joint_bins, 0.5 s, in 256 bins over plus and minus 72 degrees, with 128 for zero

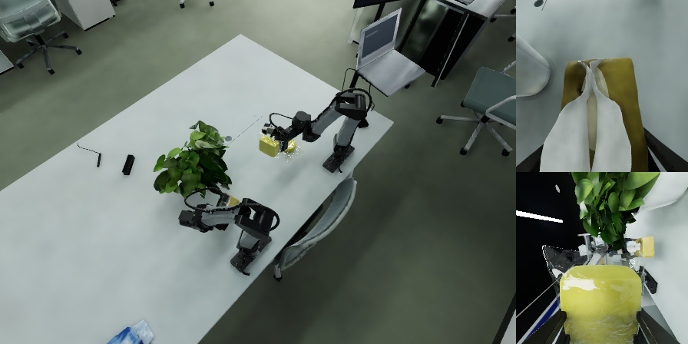R joints 36 87 24 73 -47 103, 214 -20 226, 11 99 11, -9 12 -99, 62. L joints 27 76 39 -59 39 108, 197 312 79, 22 -60 -77, -97 -22 -10, 82. Camera -266 579 1314, 34 -37 -86, -74 -68 0

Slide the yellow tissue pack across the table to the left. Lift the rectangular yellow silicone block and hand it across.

128 128 128 127 128 127 151 105 130 121 144 127 109 207
